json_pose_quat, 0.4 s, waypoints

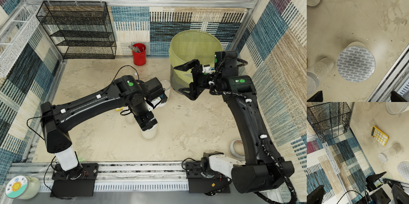R 288 -156 328, 46 75 -48, -47 -26 -84, 94. L 185 -15 191, 7 -13 -99, -87 -49 0, 94. Camera -129 -45 842, 52 -1 -85, -1 -100 1
{"right": {"position": [0.288, -0.156, 0.328], "rotation": [0.504, -0.790, 0.342, -0.070], "gripper": 0.094}, "left": {"position": [0.185, -0.015, 0.191], "rotation": [0.039, 0.861, -0.503, 0.065], "gripper": 0.094}}

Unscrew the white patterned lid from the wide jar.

{"right": {"position": [0.288, -0.157, 0.328]}, "left": {"position": [0.195, -0.029, 0.126], "rotation": [0.040, 0.861, -0.502, 0.066]}}
